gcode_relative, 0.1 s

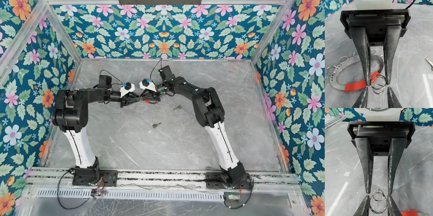R 407 113 66, -22 90 -38, 97 22 -2, 23. L 402 141 63, 16 -91 -39, -98 -18 1, 26. Camera -117 -24 879, 49 3 -87, 2 -100 -2

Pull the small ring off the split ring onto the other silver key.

T1 G91 G1 X0.0 Y0.0 Z0.0 A0.0 B0.0 C0.0 S16.9
T2 G91 G1 X0.0 Y0.0 Z0.0 A0.0 B0.0 C0.0 S9.1
